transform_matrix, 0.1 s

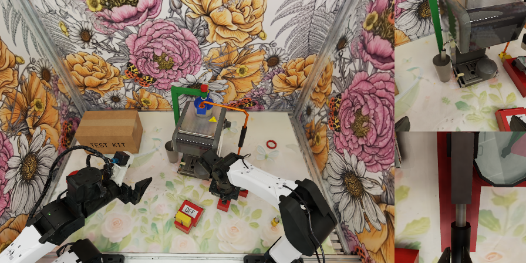R 226 -148 86, 11 -9 -99, -35 -93 5, 12. L 218 146 259, 74 -52 -42, -57 -82 0, 95. Camera -124 -52 883, 64 1 -77, 1 -100 -1
right matrix: 0.929 -0.354 0.108 0.226 -0.345 -0.934 -0.095 -0.148 0.134 0.051 -0.990 0.086; gripper: 0.012
left matrix: 0.349 -0.570 0.744 0.218 -0.239 -0.822 -0.518 0.146 0.906 0.003 -0.423 0.259; gripper: 0.095

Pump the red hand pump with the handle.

right matrix: 0.935 -0.344 0.086 0.220 -0.333 -0.935 -0.118 -0.151 0.121 0.082 -0.989 0.077; gripper: 0.011
left matrix: 0.356 -0.571 0.740 0.219 -0.243 -0.821 -0.517 0.145 0.902 0.004 -0.431 0.257; gripper: 0.096
